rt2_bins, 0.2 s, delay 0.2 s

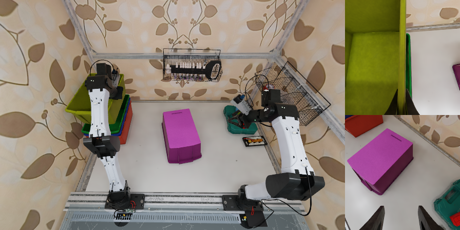R 320 -241 316, 46 58 -68, 77 -64 -3, 46. L 464 375 335, 59 11 -80, 0 -99 -14, 8. Camera -146 47 888, 65 2 -76, 1 -100 -1

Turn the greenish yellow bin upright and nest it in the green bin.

0 128 128 128 128 128 128 127 124 128 126 128 125 129 255
